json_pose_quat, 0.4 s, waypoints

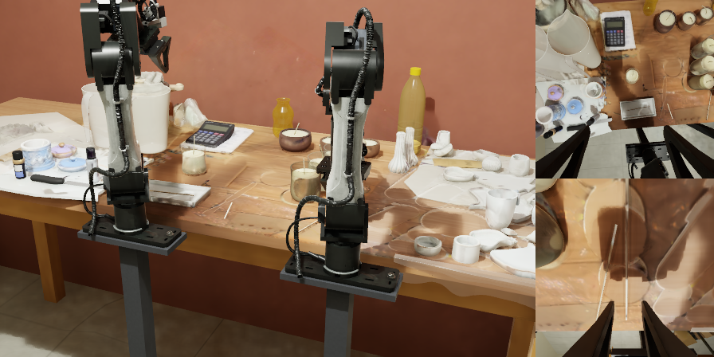R 230 -162 46, 8 -1 -100, -4 -100 0, 35. L 244 309 300, 48 -5 -87, -8 -100 1, 94. Camera -957 -442 602, 86 33 -38, 36 -93 0
{"right": {"position": [0.230, -0.162, 0.046], "rotation": [0.002, 0.999, -0.020, 0.041], "gripper": 0.035}, "left": {"position": [0.244, 0.309, 0.300], "rotation": [0.014, 0.967, -0.039, 0.250], "gripper": 0.094}}

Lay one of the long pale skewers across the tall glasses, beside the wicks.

{"right": {"position": [0.232, -0.160, 0.011], "rotation": [0.005, 0.999, -0.020, 0.037], "gripper": 0.034}}
